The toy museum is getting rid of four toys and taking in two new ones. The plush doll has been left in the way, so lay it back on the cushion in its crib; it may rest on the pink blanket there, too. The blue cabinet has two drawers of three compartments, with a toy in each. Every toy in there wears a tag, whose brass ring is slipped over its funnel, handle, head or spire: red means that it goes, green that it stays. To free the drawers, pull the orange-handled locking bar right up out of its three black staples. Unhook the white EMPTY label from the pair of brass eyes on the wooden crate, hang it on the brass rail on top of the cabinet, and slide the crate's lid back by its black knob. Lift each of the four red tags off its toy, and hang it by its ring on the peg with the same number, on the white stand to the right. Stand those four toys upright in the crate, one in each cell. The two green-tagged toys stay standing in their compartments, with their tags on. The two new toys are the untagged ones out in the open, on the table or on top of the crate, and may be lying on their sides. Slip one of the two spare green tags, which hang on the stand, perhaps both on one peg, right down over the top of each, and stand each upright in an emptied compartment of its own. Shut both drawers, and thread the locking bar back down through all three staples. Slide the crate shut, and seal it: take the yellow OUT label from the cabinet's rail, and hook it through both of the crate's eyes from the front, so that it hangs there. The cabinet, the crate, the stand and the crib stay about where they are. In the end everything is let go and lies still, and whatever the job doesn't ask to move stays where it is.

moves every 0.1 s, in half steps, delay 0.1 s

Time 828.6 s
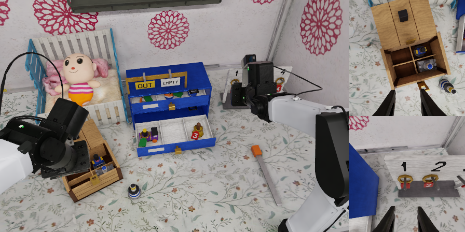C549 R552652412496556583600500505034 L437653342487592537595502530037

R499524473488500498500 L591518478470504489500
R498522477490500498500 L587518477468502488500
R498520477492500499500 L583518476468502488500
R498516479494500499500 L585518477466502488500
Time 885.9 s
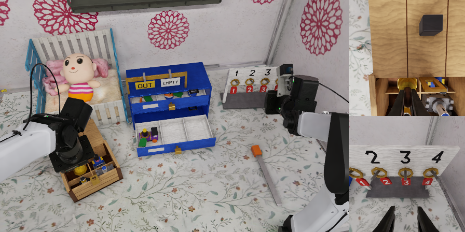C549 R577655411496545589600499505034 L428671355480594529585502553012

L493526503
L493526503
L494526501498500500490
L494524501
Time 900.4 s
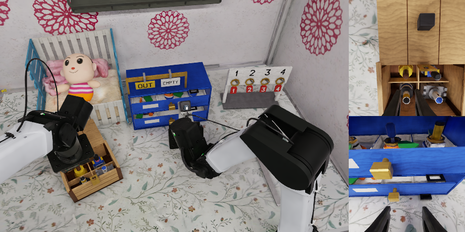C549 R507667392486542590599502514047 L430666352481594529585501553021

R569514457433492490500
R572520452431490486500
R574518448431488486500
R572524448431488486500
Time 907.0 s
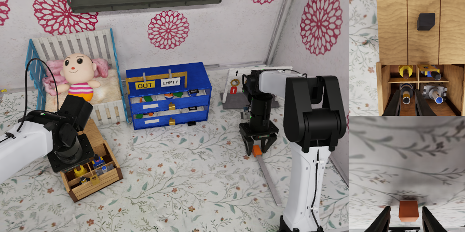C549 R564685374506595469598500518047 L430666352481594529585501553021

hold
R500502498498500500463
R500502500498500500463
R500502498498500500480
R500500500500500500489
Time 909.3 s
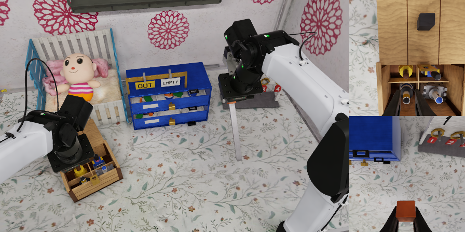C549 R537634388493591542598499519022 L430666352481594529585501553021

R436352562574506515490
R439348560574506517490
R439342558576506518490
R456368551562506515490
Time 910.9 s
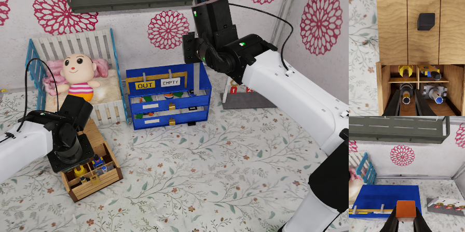C549 R513601404486541590598497517022 L430666352481594529585501553021

R498458500523502510490
R496458501521502510490
R495452503521502510490
R495444503523502510490
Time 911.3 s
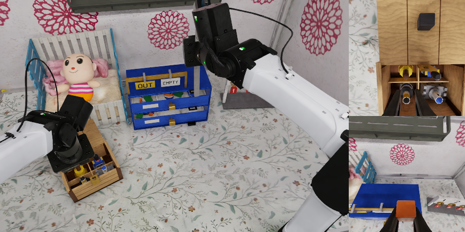C549 R513603404486541590598497517022 L430666352481594529585501553021

R495444503523502510490
R495446503521502510490
R496446501521502510490
R496450501519502509490
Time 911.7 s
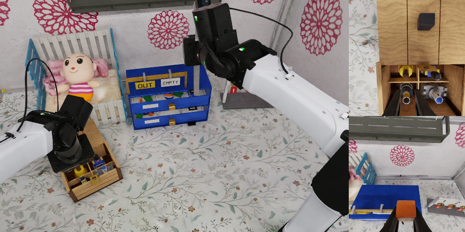C549 R513602404486540591599497517022 L430666352481594529585501553021

R496458501517500509490
R497470506513500506490
R497488506506500503490
R497500504
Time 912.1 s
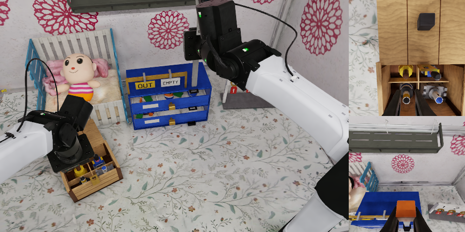C549 R513595404485531594599499516022 L430666352481594529585501553021

R497506504
R498508502
R498508502
R498508502
R498508502
R498508502
R498508502
R498506502
R498506502
R498506502
R498506502
R498506502
hold
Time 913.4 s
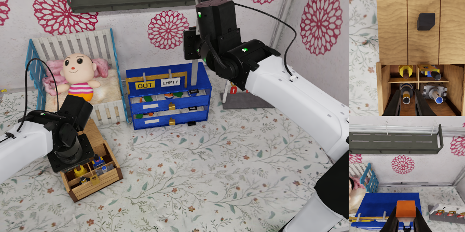C549 R512595404485532594599499516022 L430666352481594529585501553021

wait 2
R500496500
R498502498
R498506498500500498490
R499512496
R499518496499500496490
R501518496
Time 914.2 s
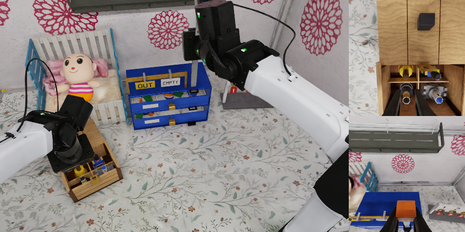C549 R512596404485533593599499516022 L430666352481594529585501553021

R503510496
R503508496
R503506496
R503506496
R503506496
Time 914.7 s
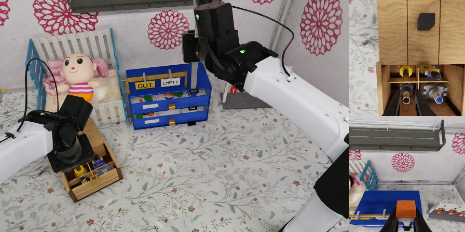C549 R512598404485534593599498517022 L430666352481594529585501553021

hold
R502494498
R504488499
R504488499
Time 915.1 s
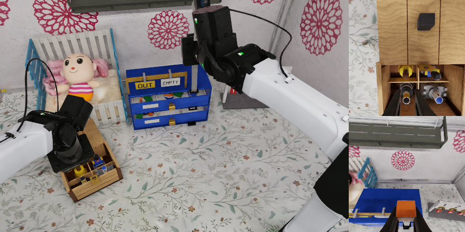C549 R512600404485534593599497517022 L430666352481594529585501553021

R502490498
R503490496
R503492496
R502494498
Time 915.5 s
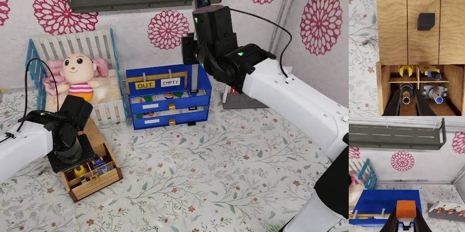C549 R512599404486534593599497516022 L430666352481594529585501553021

hold
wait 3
R504506503500500502490
R507508505499500504490
R513512506499502506490
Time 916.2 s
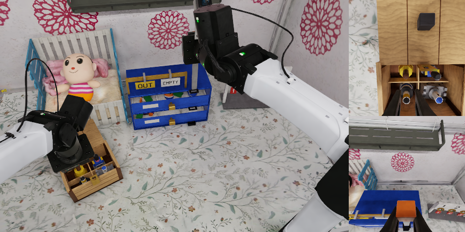C549 R512599404486533593599497516022 L430666352481594529585501553021

R509510504501500506490
R508510501501500506490
R508506501501500506490
R506504503
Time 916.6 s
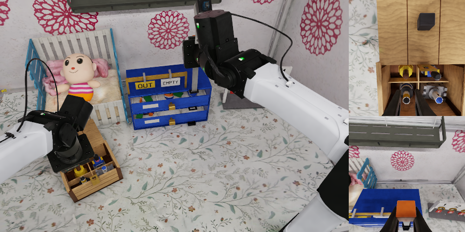C549 R513601403485532593599498516022 L430666352481594529585501553021

R505502505
R505500505
R505500505
R505500505
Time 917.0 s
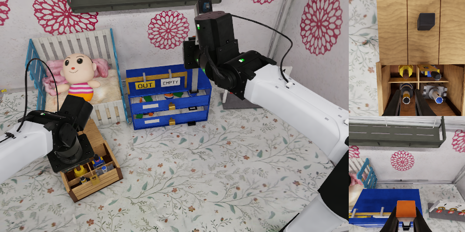C549 R513601403485533593599498516022 L430666352481594529585501553021

R504500503
hold
hold
hold
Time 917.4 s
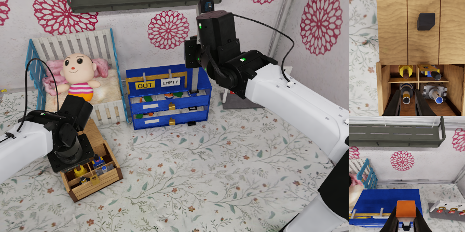C549 R513601404485533593599499516022 L430666352481594529585501553021

hold
R500514502
R500530502502500502490
R498544502
R497548504
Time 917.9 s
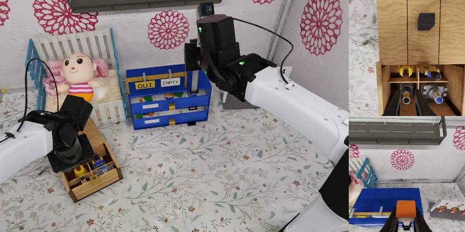C549 R513606404485533593599500516022 L430666352481594529585501553021

R497544504
R497542504
R495552505502498500490
R492564509498500498490
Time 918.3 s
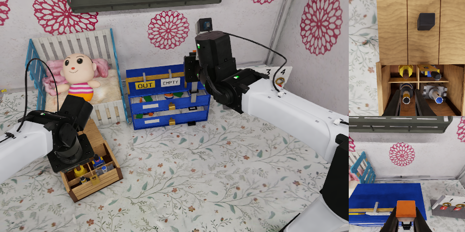C549 R513614404485533593599500516022 L430666352481594529585501553021

R492564509
R492564509
R492570509
R492574509
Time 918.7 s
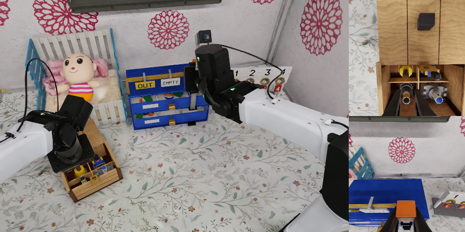C549 R514620404485532593599500516022 L430666352481594529585501553021

R493588507489498494490
R491600506480498488490
R491602505480496488490
R494596501485498491490
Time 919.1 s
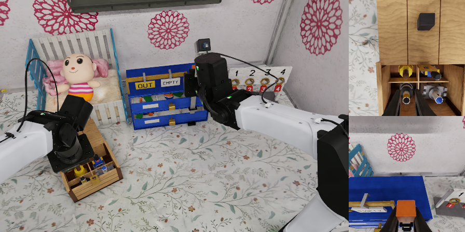C549 R513628405485533593599500516022 L430666352481594529585501553021

R496598499491498492490
R496602499491498492490
R496598499490498490490
R496588497490498490490
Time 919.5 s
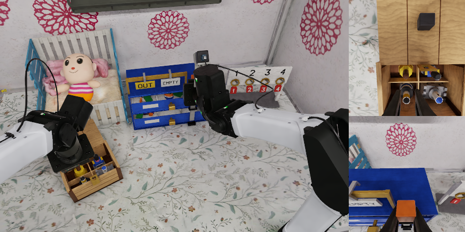C549 R513636405484533593599500516022 L430666352481594529585501553021

R498578498490498490490
R499540496493498493490
R499512496495498493490
R497512495493498493490
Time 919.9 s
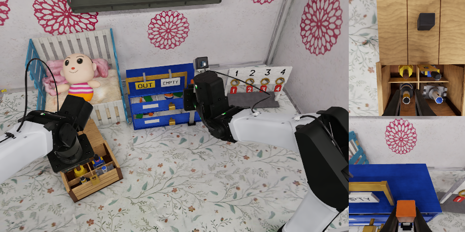C549 R513640405484532593599501517022 L430666352481594529585501553021

R497514495493498493490
R499514496493498495490
R499514496493498493490
R497514495493498493490
R497514495493498493490
R499514496493498495490
R499514496495498495490
R499514496495498495490
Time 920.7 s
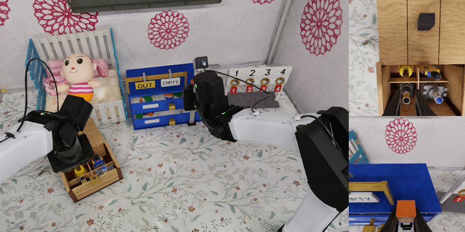C549 R513640405484533593599500517022 L430666352481594529585501553021

R499512496495498495490
R501512496495500495490
R503512496495500495490
R503514496
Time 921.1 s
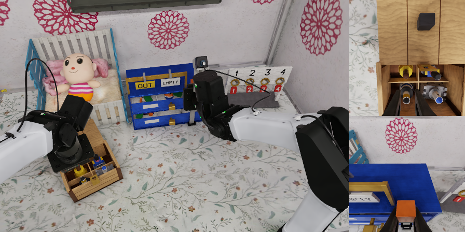C549 R513640405484533593599500517022 L430666352481594529585501553021

R503514496
R503514496
R503514496
R502512498
R502510498
R502510498
R502510498
R500510498
R502510498
R502510498
R502510498
R500510498
R500510498498500498523 L515474509508500503522
R502510498498500498523 L532450516515500505522
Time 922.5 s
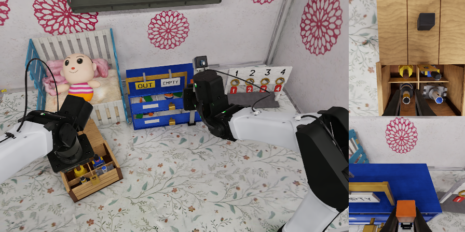C549 R513641405484535592598498517025 L430666352481594529585501553026

R500498502504500503516 L543428522523500506513
R492476509512502510500 L514432547525496508500
R492474509514502513500 L478448565520494512500
R495482505514504511500 L453462581516492513500
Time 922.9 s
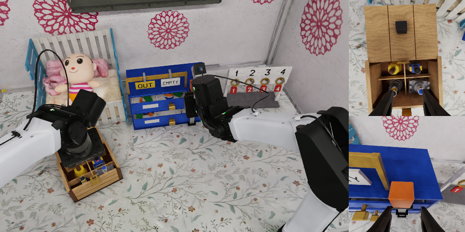C549 R515647402487543589598493518043 L436657357480590538586498551043

R497480508514504511500 L456480565510494512500
R494466497516504511500 L459498562508498510500
R492452490518504513500 L462502556507500507500
R491446484518504513500 L461504562509500506500
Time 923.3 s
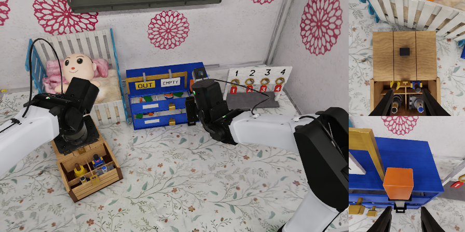C549 R516651400488546588598491518043 L430658364475589539585500553043

R492436486520504516500 L465502559509502506500
R494422491523504518500 L478500543509502504500
R495420495523504520500 L486498532508502503500
R493422495521504520500 L492498525508500501500
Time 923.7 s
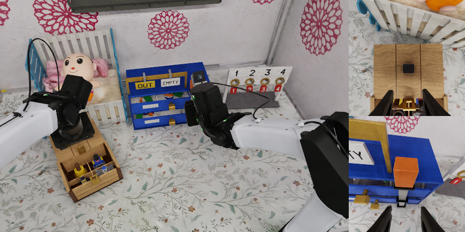C549 R516649396487546588598490519043 L426660370474588540585501553043

R492424499520504522500 L490500521506500501500
R492428499520504522500 L489502518
R492430501520504522500 L489506514
R492432501521502520500 L490508512
